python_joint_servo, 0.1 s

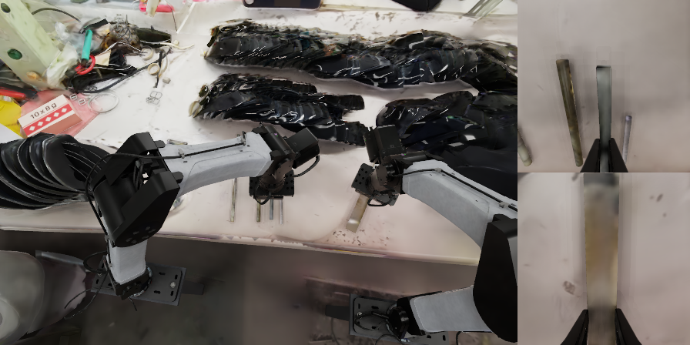R joints 17 94 51 -35 9 37, 301 -234 28, 23 -9 -97, -36 -93 0, 26. L joints -49 115 82 -55 1 -56, 248 16 39, 1 -2 -100, 12 -99 2, 9. Camera -1 3 733, 40 7 -91, 15 -99 -1
right.servo_j([0.304, 1.648, 0.893, -0.620, 0.152, 0.646])
right.gripper.move(0.026)
left.servo_j([-0.854, 2.009, 1.432, -0.967, 0.010, -0.977])
left.gripper.move(0.009)

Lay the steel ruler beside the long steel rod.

right.gripper.move(0.014)
left.servo_j([-0.853, 2.024, 1.390, -0.927, 0.008, -0.985])
left.gripper.move(0.000)
